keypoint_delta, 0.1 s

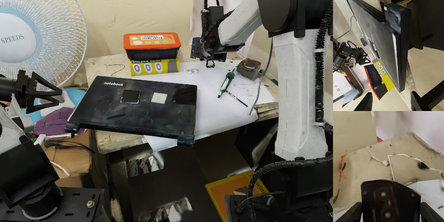R 158 380 751, 9 54 84, 99 3 -13, 72. L -286 381 471, 86 42 28, -48 86 18, 47. Camera 439, 2 67 74, 100 -3 0

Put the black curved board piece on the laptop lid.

R490502460503510492494506497 L500500500498504501502496499
